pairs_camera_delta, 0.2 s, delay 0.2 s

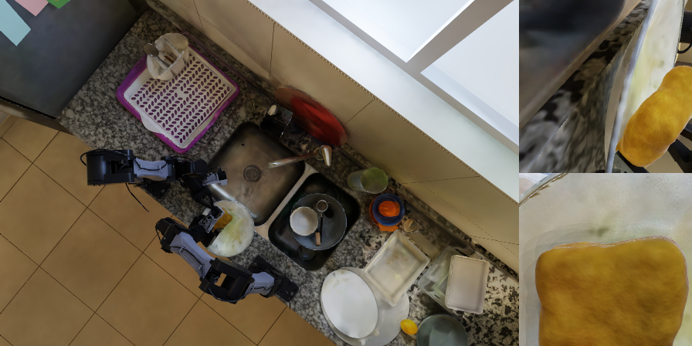R -161 194 1280, 49 -15 86, 71 64 -29, 49. L -183 122 1286, 49 78 39, 27 29 -92, 4. Camera 1473, 0 -7 -100

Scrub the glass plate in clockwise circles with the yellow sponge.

R: position x=+41 y=-14 z=+22 rotation rx=+3.7 ry=+6.4 rz=-1.4 grip=-39 | L: position x=-13 y=-10 z=+26 rotation rx=+3.7 ry=-6.0 rz=-3.0 grip=-4
